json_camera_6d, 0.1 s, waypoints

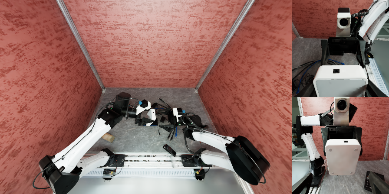R 90 131 545, -98 -14 -15, 1 -76 65, 91. L 29 109 525, 94 19 27, 3 75 -66, 69. Camera 800, 1 -64 -77
{"right": {"position": [0.090, 0.131, 0.545], "rotation": [0.208, -0.637, -0.742, 0.006, -0.758, 0.652], "gripper": 0.091}, "left": {"position": [0.029, 0.109, 0.525], "rotation": [0.327, -0.632, -0.703, 0.034, 0.751, -0.660], "gripper": 0.069}}

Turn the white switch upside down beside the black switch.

{"right": {"position": [0.090, 0.130, 0.546], "rotation": [0.206, -0.636, -0.744, 0.014, -0.758, 0.652], "gripper": 0.092}, "left": {"position": [0.038, 0.096, 0.506], "rotation": [0.238, -0.631, -0.739, 0.005, 0.761, -0.648], "gripper": 0.054}}
